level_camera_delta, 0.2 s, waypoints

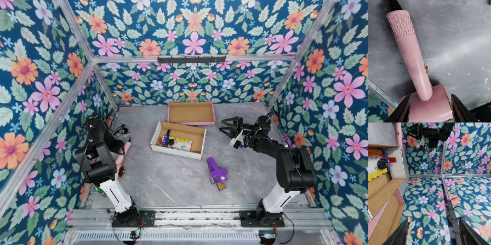R 189 674 493, -98 0 21, 0 -100 -1, 67. L -376 814 420, 17 98 -7, 90 -19 -40, 52. Camera 910, -1 79 61, 100 2 0

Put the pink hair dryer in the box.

R500499500500500500501 L485504493497487498501
